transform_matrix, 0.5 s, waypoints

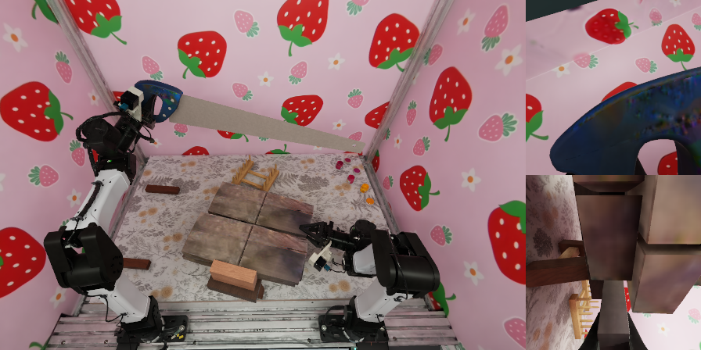R 263 -165 150, 32 95 0, 1 0 100, 19. L 500 293 520, 81 -41 42, -17 -85 -50, 27. Camera -122 -29 871, 66 0 -75, 0 -100 0
right matrix: -0.949 0.005 0.315 0.263 0.315 0.000 0.949 -0.165 0.005 1.000 -0.001 0.150; gripper: 0.019
left matrix: -0.558 -0.169 0.813 0.500 -0.335 -0.850 -0.406 0.293 0.760 -0.499 0.417 0.520; gripper: 0.027

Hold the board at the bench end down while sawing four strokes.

right matrix: -0.962 -0.049 0.268 0.283 0.268 0.007 0.963 -0.172 -0.049 0.999 0.006 0.172; gripper: 0.000
left matrix: -0.558 -0.171 0.812 0.500 -0.334 -0.850 -0.408 0.293 0.760 -0.499 0.417 0.519; gripper: 0.000
